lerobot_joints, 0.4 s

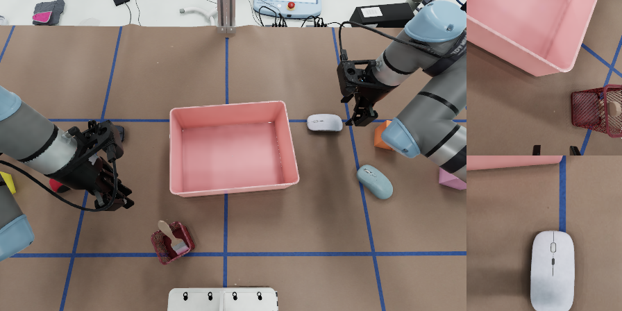R joints 52 -64 83 -74 126 -41, 584 -359 74, 0 7 -100, 100 0 0, 73. L joints -37 -105 -107 -113 -136 -12, 329 221 130, -25 -32 -91, -81 -44 38, 33. Camera 228 -18 684, 34 -1 -94, -1 -100 1
{"right_j1.pos": 52.3, "right_j2.pos": -64.5, "right_j3.pos": 82.5, "right_j4.pos": -73.7, "right_j5.pos": 125.9, "right_j6.pos": -40.6, "right_grip.pos": 84, "left_j1.pos": -36.8, "left_j2.pos": -104.8, "left_j3.pos": -107.3, "left_j4.pos": -113.2, "left_j5.pos": -135.6, "left_j6.pos": -12.0, "left_grip.pos": 37}

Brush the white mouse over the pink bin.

{"right_j1.pos": 52.3, "right_j2.pos": -64.5, "right_j3.pos": 82.5, "right_j4.pos": -73.6, "right_j5.pos": 125.9, "right_j6.pos": -40.6, "right_grip.pos": 84, "left_j1.pos": -35.7, "left_j2.pos": -116.5, "left_j3.pos": -107.7, "left_j4.pos": -89.5, "left_j5.pos": -144.3, "left_j6.pos": -5.0, "left_grip.pos": 37}
